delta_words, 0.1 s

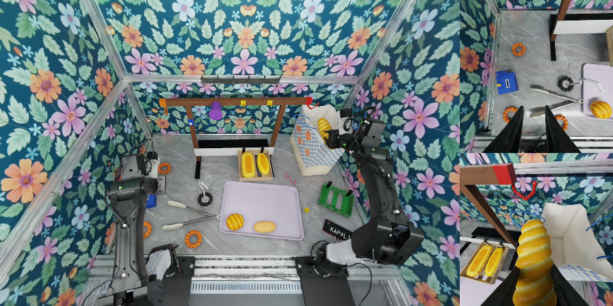R 413 558 560, -21 44 87, 98 6 21, 37. L -266 644 367, 0 83 56, 100 0 0, 31. Camera 901, 1 78 63, 100 -1 0

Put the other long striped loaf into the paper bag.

R right 24 up 21 away 28 tipaway 4 cw 2 tipright 1 close 4 L right 0 tipaway 0 close 1
